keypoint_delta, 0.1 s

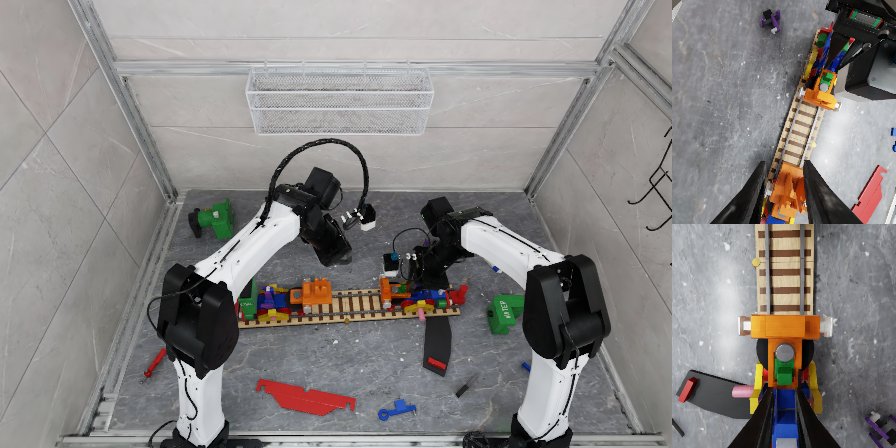R 190 794 469, -36 93 -3, -7 1 100, 21. L 21 703 497, 45 88 17, 39 -3 -92, 36. Camera 888, 1 77 64, 100 -1 0

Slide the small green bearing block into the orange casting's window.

R502496498498499507499498498 L500500500498500505502500496
